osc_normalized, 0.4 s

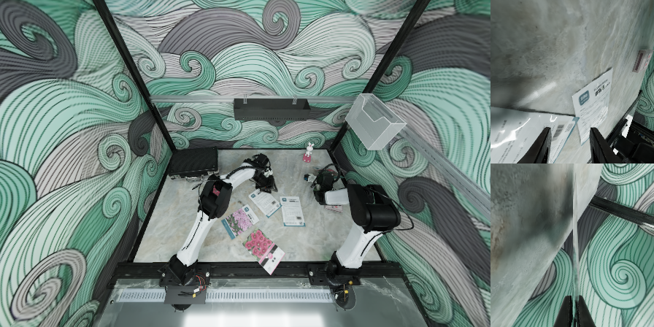R 443 -421 77, 68 -64 -36, 48 1 88, 2. L 374 -93 53, -18 -63 -75, -16 -74 66, 37. Camera -54 60 795, 64 0 -77, 0 -100 0

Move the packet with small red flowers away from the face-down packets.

[0.001, 0.002, 0.003, -0.002, -0.005, 0.001, 1.00, 0.003, 0.000, 0.001, 0.000, 0.000, 0.000, 0.15]
